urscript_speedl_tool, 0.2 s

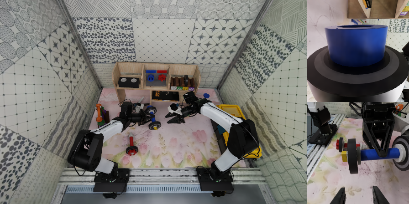R 102 675 399, -86 47 -17, -17 3 98, 39. L 1 705 431, 92 32 23, 31 -95 8, 24. Camera 881, 1 78 62, 100 -1 0

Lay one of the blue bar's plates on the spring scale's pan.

speedl(in_tool([0.007, 0.017, 0.059, 0.02, -0.01, -0.01]), a=5) # right
rq_move(149) # right
speedl(in_tool([0.000, 0.000, 0.000, 0.00, 0.00, 0.00]), a=5) # left
rq_move(255) # left
